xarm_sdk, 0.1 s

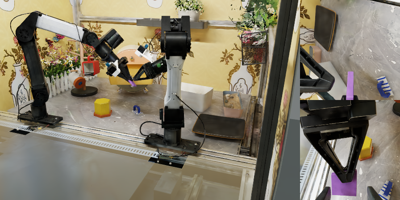R 192 -87 199, -20 84 -50, 97 10 -21, 47. L 180 -51 190, 4 -70 -71, -27 68 -68, 6. Camera -887 -568 528, 87 34 -34, 37 -93 0
right.set_servo_cartesian([191.6, -86.6, 198.9, -157.3, -56.9, 76.6])
right.set_gripper_position(426)
left.set_servo_cartesian([179.7, -51.0, 190.2, -136.1, -9.4, -166.8])
left.set_gripper_position(55)

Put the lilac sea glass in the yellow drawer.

right.set_servo_cartesian([190.0, -103.5, 203.6, -155.0, -56.1, 76.1])
left.set_servo_cartesian([187.1, -42.7, 195.9, -136.7, -9.4, -163.4])
left.set_gripper_position(0)
